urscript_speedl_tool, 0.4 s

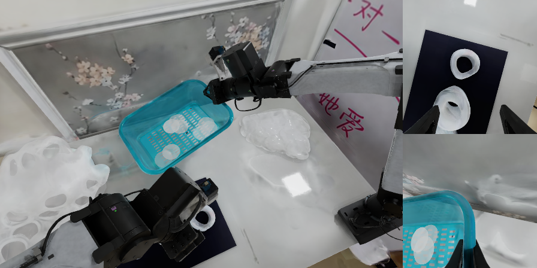R 21 493 510, -60 62 50, 76 26 59, 12. L -34 531 129, 31 92 23, 60 0 -80, 73. Camera 655, 0 82 58, 100 0 0

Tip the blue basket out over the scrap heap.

speedl(in_tool([0.076, 0.148, -0.151, -0.35, 0.02, -0.44]), a=5) # right
rq_move(255) # right
speedl(in_tool([0.000, 0.000, 0.000, 0.00, 0.00, 0.00]), a=5) # left
rq_move(58) # left
